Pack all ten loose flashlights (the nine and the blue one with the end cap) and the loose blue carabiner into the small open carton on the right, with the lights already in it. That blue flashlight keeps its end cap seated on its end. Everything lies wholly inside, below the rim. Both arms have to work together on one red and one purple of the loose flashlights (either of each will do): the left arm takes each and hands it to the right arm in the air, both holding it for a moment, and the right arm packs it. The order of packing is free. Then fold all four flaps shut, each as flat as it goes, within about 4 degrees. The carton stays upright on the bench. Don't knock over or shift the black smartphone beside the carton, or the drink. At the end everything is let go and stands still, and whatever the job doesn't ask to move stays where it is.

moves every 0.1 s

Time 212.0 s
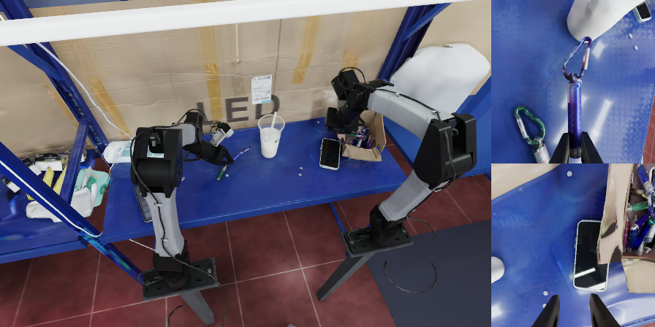C553 R576669416494592539597514482032 L487693399570569515562450439012

R455493481510500529509 L521456495500490474490
R452491481511499531506 L523454495499489473490
R450490483511499533509 L524453496500490472490
R450488484512499533506 L525451496500490472490
R449486486512499534509 L525451496500490472490
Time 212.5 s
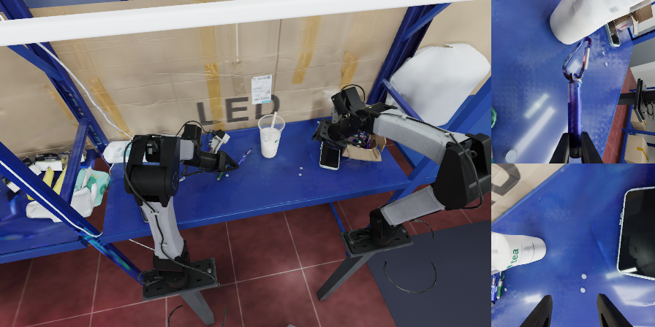C553 R561671406466582545588545484045 L493691391583553519556427461012

R450484486512499534506 L526450496501491471490
R450482487512499535508 L526449496502491471490
R450480487513499535506 L525447497502491471490
R450478487513498536509 L525444497503492471490
R451475487513499537506 L525441497504492471490
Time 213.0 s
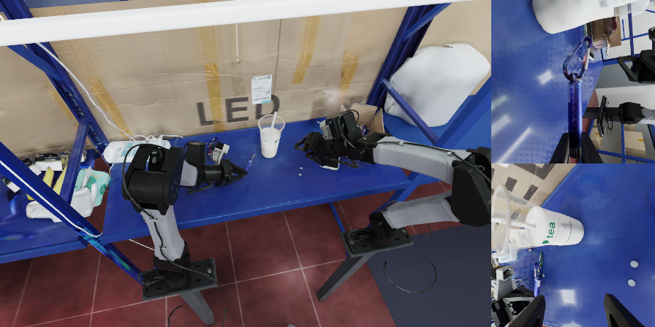C553 R546674397442564550569572490059 L501689383591533526537409484012

R452472487514499537508 L524440497506492472490
R452468486514499538506 L522441496506492473490
R452465486515499539509 L517448500507492478490
R454466488514501539506 L512454503508492482490
R455470491513502535508 L506459507510494487490
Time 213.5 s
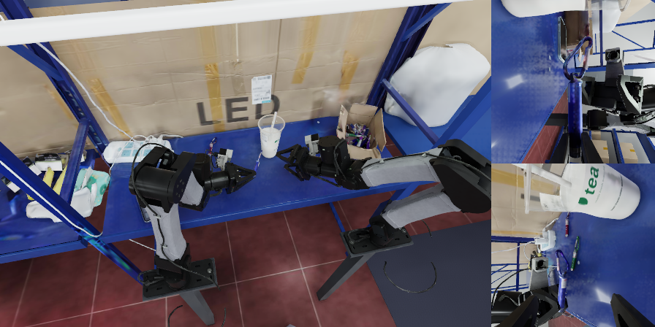C553 R528676388422537550542591499072 L508681378594514532517402494012

R458468496513504533505 L503464508512495491490
R467463501512505529500 L501469508512497494490
R475464505510505524500 L501473506511498495490
R480465508509504520500 L501476505511498496490
R481470509507503516500 L501476505511498496490
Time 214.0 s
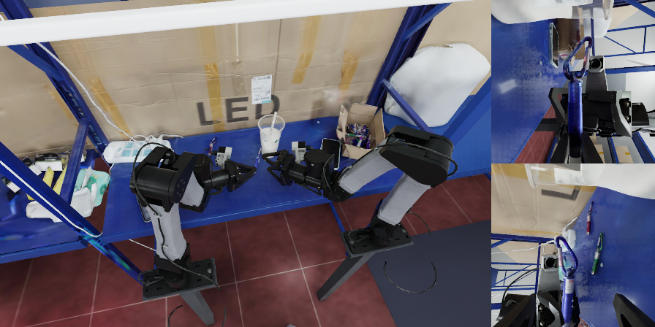C553 R516676388418520553526597504075 L509677379593509535513401492012

R481473507506503513500 L501479504510499497490
R486475504506502511500 L501482503509500498490
R488478502505501509500 L501486502507500498490
R490482503504501508500 L501488502505500499490
R488484503504501508500 L501490502504500499490
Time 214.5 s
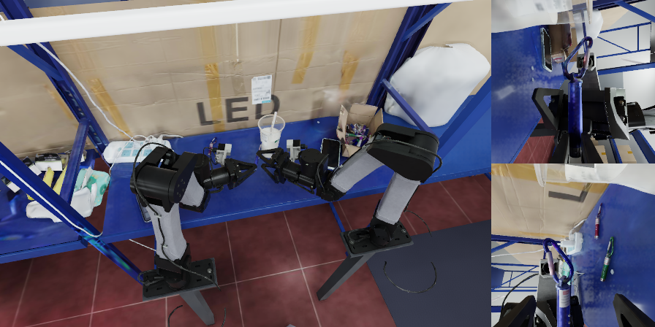C553 R512675390418515555522597506075 L509674380593505536511402487012

R488485502503501507500 L501493501
R488485501503501507500 L500495502
R490483501503501507500 L500497502
R492484501503501507500 L500498502
R495485500503501507500 L500498502
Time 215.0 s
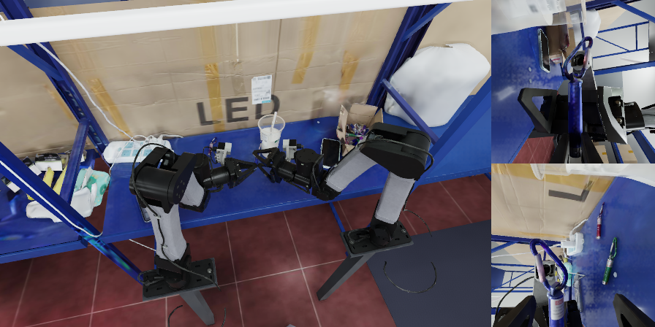C553 R509675390418515555522597506075 L509673380593504536510402485012

R496485499503501507500 L500498501
R496484499503501507500
R496483499503500507500
R497485500503500506500
R498489500502500504500
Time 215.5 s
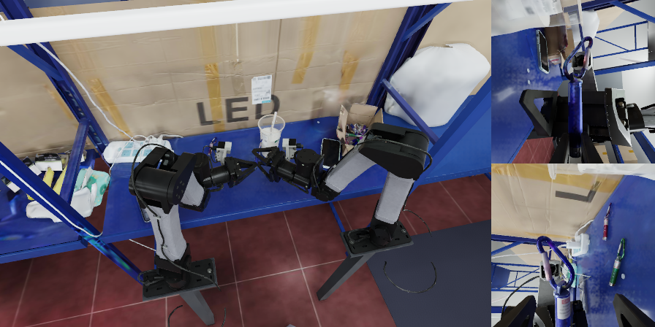C553 R508672390417510556517598508075 L509672380593504536510402484012

R499494500
R500498500
hold
hold
hold
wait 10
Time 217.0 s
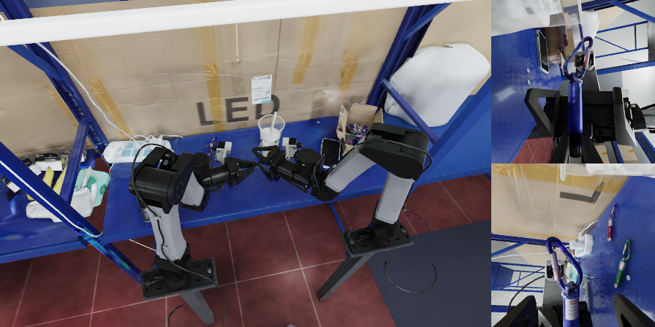C553 R508671390417508556516598509075 L509672380593504536510402484012

R500500499500500500460
R500501499500500500460
R500500499500500500460
R500500500500500500464
R500500500500500500473
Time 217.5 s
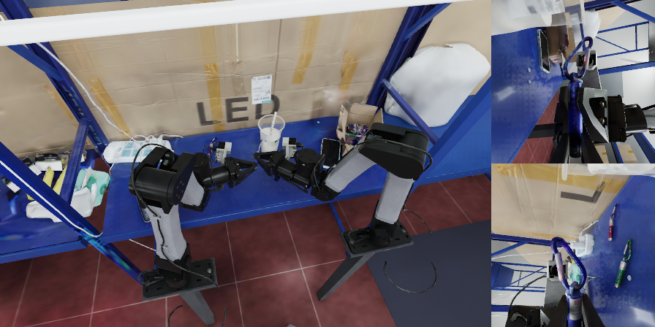C553 R508671390417508556515598509012 L509673380593504536510402485012

R501502500499500499488
R501501500500500499488
R500501500500500499488
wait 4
L500500500500500500521
L500500500500500500521
L500500500500500500517
R500498500
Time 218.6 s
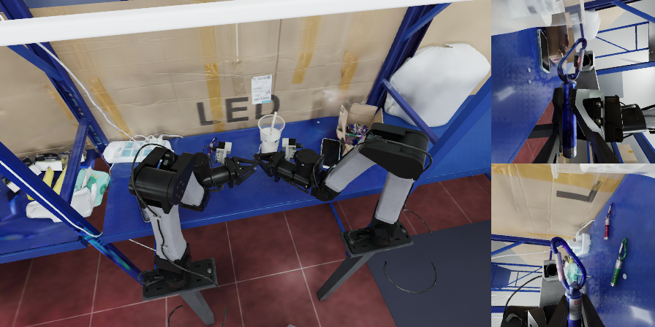C553 R508672390417510555517598508012 L509673380593504536510402485031

R500496500
R500495500
R512494498501501501490 L488499499
R524493496500501500490 L475498497
R537494500498502493490 L468502498502501508500
R545500505495502485490 L467507496502502515500
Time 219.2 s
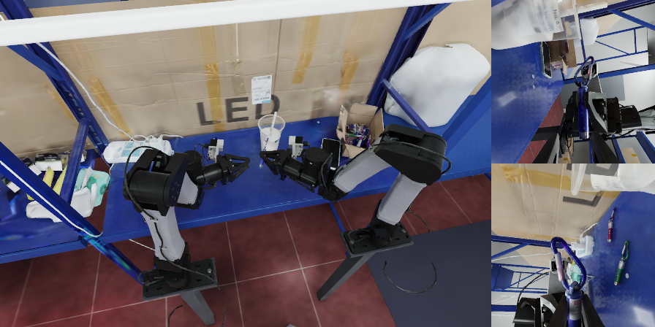C553 R515666390419509558517598508012 L501671382592506539514403482031

R535508506494501483490 L480512492500505515500
R534521504491500477490 L487521494499506518500
R534535503487500471490 L489531495496506522500
R540532507486501468490 L487533495496505526500
R541520508487501469490 L485530495498504528500
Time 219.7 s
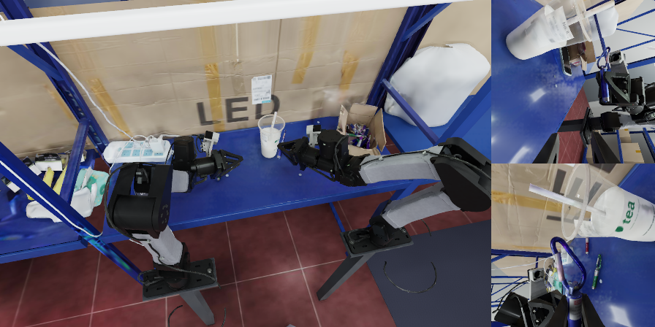C553 R529664396427529562537593501012 L496672384590524537535410473031

R541519507486501469490 L484532494498503529500
R543524504485500467490 L482536492497502530500
R545527502484500467490 L481535492497502530500
R546525501484500468490 L480531493499503531500
R546520501485501469490 L481527495500503531500
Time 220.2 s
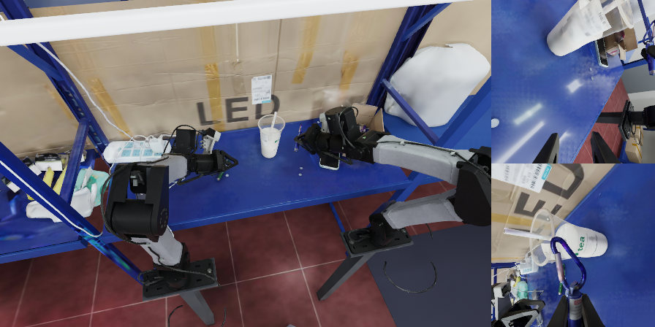C553 R545664402444558560565575488012 L490679387577552538563429470031

R546517501485501469490 L481525495500503531500
R547518502485501469490 L481525495500503530500
R550522504484503468490 L482524495500503530500
R553522504484503467490 L481524496500503530505
R553520504484504467490 L480523497500503530505
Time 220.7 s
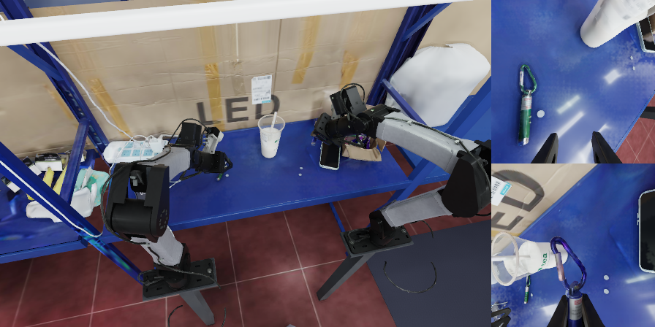C553 R559663407468578553584550478012 L484684388556573540583456465035

R555517506485503469490 L480522498500503529500
R556517507486504472490 L480522498499502528500
R551517505487503476490 L483521497498502524500
R547517507489502482490 L484521496498501521500
R545517511490501487490 L484521497497501519500
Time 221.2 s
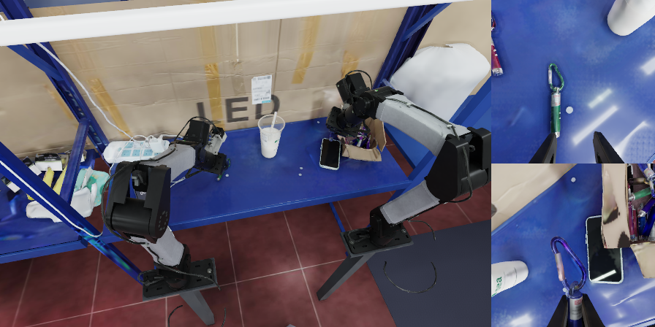C553 R576664413490588547591526469012 L479687390535583544591483461036

R547516516491502490490 L485522497497501519500
R534514511492500493490 L488520496496501515500
R528515512493499497490 L490518495495501512500
R528516514493498501490 L491516495495500510500
R533517521493500504490 L492516495495501510500
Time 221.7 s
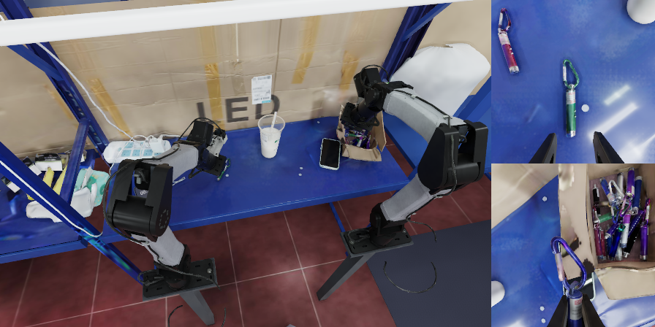C553 R592667420497590544591521464012 L476689391524586545592495461036

R524515517494499504490 L495515494495501508500
R517513517496497505490 L496514494495501506500
R513511516497497505490 L497513494495500505500
R515510518498498505490 L497513493494500504500
R515510517498499504490 L498513493494501503500
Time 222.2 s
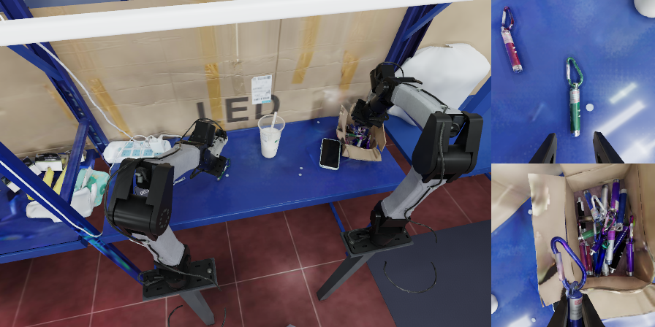C553 R601669426494591541590523462012 L475690391520587545592499460036

R511510515498498504490 L498511494495501502500
R508509513499498504490 L499507495497500502500
R506509511499499504490 L499503497
R506509510498499503490
R506509511498499503490
